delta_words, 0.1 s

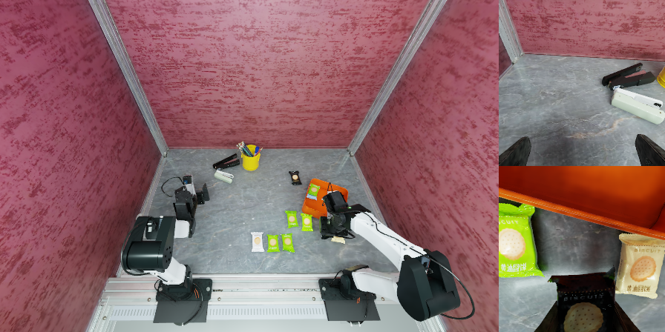R 342 834 342, 6 98 19, 99 -3 -15, 39. L -244 778 526, -6 28 96, 100 -5 7, 92. Camera 893, 1 77 64, 100 -1 0

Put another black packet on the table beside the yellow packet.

R left 5 down 19 away 5 tipaway 3 ccw 1 tipleft 1 close 2 L right 0 open 1
